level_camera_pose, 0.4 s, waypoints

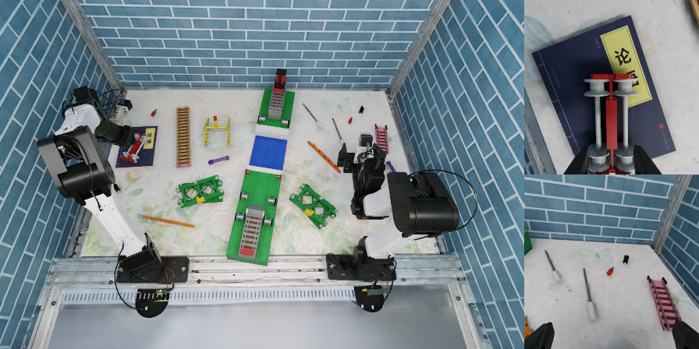R 338 765 542, 14 17 98, 98 -13 -12, 92. L -443 803 584, 8 93 35, 97 1 -26, 37. Camera 890, 2 87 49, 100 -2 0
R584691385514517598598487488092 L389701396508593535597501474037

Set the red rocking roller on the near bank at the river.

L390704398508592538597502474036
